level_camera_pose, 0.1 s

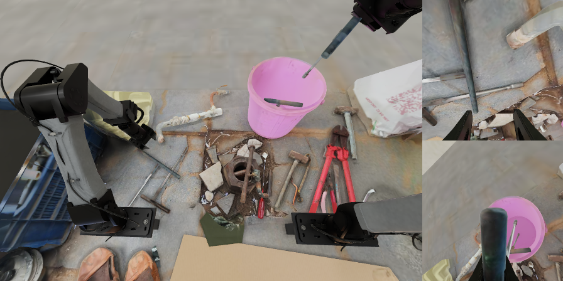R 336 218 445, 11 61 78, 79 42 -44, 18. L -320 706 370, 16 99 6, 56 -14 81, 48. Camera 863, -4 88 47, 100 4 0
R584555361511561578579542456018 L420676342516599506556486581048

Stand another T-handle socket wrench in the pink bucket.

R583551361509559580579545458000 L413685335503600496556501583049
